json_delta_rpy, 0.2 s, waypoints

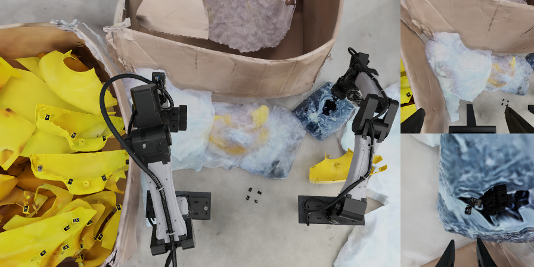R 501 -373 105, 5 1 -100, -77 64 -3, 24. L 268 305 617, 48 -1 -88, 0 -100 1, 92. Camera 58 195 1504, 17 1 -99, 3 -100 0

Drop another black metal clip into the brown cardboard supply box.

{"right": {"position": {"x": -6.1, "y": -7.5, "z": -17.5}, "rotation": {"roll": -0.4, "pitch": 0.3, "yaw": -1.0}, "grip": 0.25}, "left": {"position": {"x": 0.1, "y": 0.1, "z": 0.2}, "rotation": {"roll": 0.0, "pitch": -0.1, "yaw": 0.0}}}
